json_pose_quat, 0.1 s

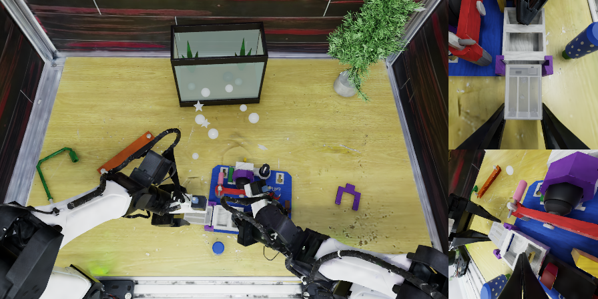R 183 -44 45, 44 63 -64, 32 -77 -55, 0. L 199 85 24, -6 -54 -84, -99 10 1, 48. Camera 4 -5 857, 42 -1 -91, 0 -100 1
{"right": {"position": [0.183, -0.044, 0.045], "rotation": [0.326, -0.901, -0.077, -0.274], "gripper": 0.000}, "left": {"position": [0.199, 0.085, 0.024], "rotation": [0.213, 0.644, -0.711, 0.188], "gripper": 0.048}}

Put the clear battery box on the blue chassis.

{"right": {"position": [0.172, -0.061, 0.023], "rotation": [0.294, -0.920, -0.078, -0.246]}, "left": {"position": [0.197, 0.073, 0.024], "rotation": [0.212, 0.644, -0.711, 0.188], "gripper": 0.037}}
